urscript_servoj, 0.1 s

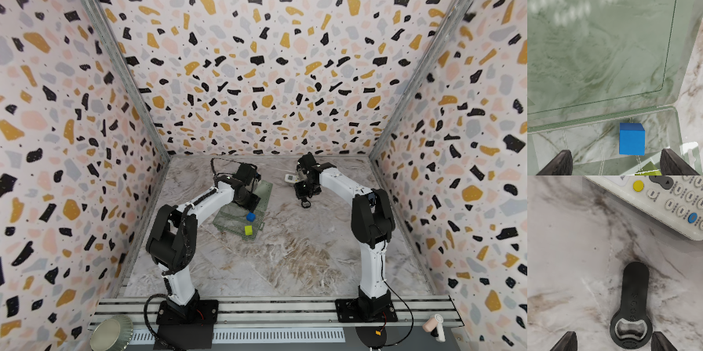R joints 20 122 99 -49 1 5, 451 -136 65, 29 10 -95, 27 -96 -2, 53. L joints -28 104 79 -42 0 4, 380 108 105, 36 -18 -92, -52 -85 -4, 64. Camera -129 50 868, 65 -1 -76, -1 -100 0
servoj([0.3576, 2.1358, 1.7232, -0.8597, 0.0159, 0.0877]) # right
rq_move(111) # right
servoj([-0.4806, 1.8196, 1.3831, -0.7325, 0.0027, 0.0766]) # left
rq_move(81) # left

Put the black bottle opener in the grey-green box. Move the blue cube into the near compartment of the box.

servoj([0.3387, 2.1612, 1.7602, -0.8686, 0.0432, 0.1311]) # right
rq_move(113) # right
servoj([-0.4975, 1.8576, 1.3912, -0.8009, -0.0200, -0.0390]) # left
rq_move(82) # left
